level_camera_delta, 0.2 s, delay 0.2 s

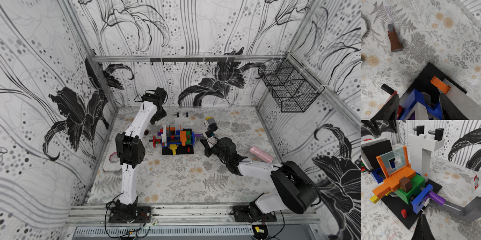R 122 751 467, -61 34 71, 76 1 65, 0. L -150 705 597, -14 93 33, 77 -10 63, 54. Camera 895, 0 77 64, 100 1 0

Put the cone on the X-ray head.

R500500500 L453568503496474510501
